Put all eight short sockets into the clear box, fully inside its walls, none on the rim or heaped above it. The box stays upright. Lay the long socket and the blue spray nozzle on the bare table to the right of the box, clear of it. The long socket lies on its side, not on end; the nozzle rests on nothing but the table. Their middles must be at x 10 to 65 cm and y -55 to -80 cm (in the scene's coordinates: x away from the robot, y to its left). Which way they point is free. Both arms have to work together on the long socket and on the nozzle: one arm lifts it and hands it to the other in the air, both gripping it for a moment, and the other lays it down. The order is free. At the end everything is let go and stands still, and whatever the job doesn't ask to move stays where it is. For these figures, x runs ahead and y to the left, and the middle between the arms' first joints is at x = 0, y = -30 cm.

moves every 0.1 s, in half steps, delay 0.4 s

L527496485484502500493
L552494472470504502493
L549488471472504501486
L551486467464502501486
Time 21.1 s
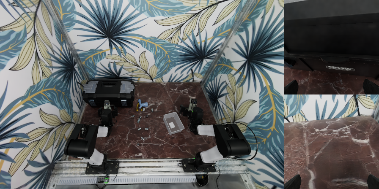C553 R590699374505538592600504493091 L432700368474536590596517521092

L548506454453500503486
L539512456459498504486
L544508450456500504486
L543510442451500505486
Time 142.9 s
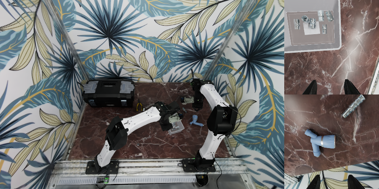C553 R603692361526596491531500595038 L538692322525597500523494403039

L415530462497498518500
L412534462499498517500
L416538466500498516500
L419544467500498516500
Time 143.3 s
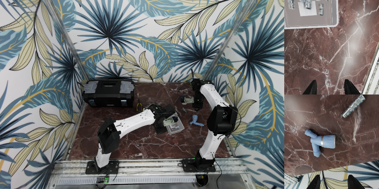C553 R603692361526596491531500595038 L529692318522598500524495403039

L422550470500498516500
L424554470500498516500
L427552473500496516500
L448538482500496513500
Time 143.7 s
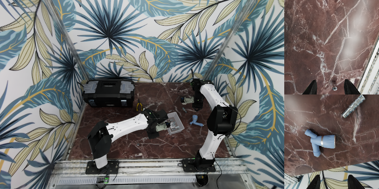C553 R603692361526596491531500595038 L516696312514599499525496403039

L453532485501496510500
L459530485501496510500
L455532484499496511500
L459528485499496511500
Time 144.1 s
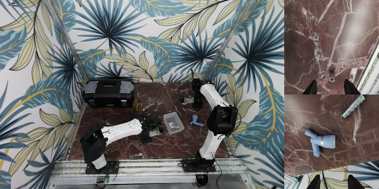C553 R603692361526596491531500595038 L505703306507600499525497403039

L464524489499498508500
L467520489499498508500
L468518490499498508500
L468520490499498508500
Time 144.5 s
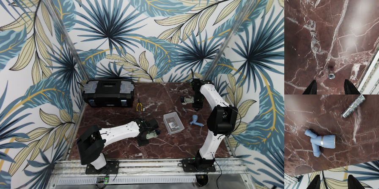C553 R603692361526596491531500595038 L500707304504600499526498403039

L467520489498498510500
L467520489498498510500
L472516489498498507500
L477512491498498507500
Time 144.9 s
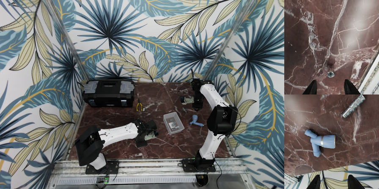C553 R603692361526596491531500595038 L498709303503600500526499403039

L481510493498498507500
L482508494498498507500
L482510494498498507500
L482510494498498507500
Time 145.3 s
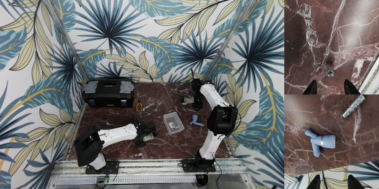C553 R603692361526596491531500595038 L496710303502600500526499403039

L482508494498498507500
L486506496498498504500
L492502497
L496502498
hold
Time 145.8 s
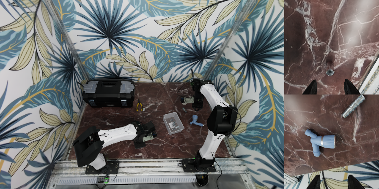C553 R603692361526596491531500595038 L495711302501600499526499403039

hold
L500516500
L498528501498500501500
L500536503
